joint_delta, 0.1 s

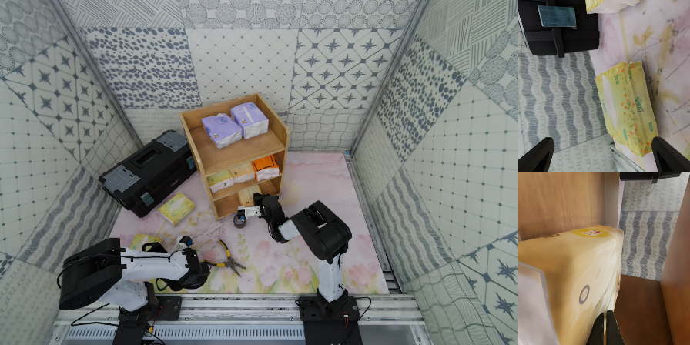R joints 33 112 42 52 8 -87, 417 -55 70, 86 40 -33, 30 13 94, 0. L joints -65 85 30 -82 -55 -52, 152 308 96, 56 73 -40, -27 -30 -91, 90. Camera -107 -65 881, 63 0 -78, 0 -100 0

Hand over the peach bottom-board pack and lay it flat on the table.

R496470470471489491500 L499496509504525495501
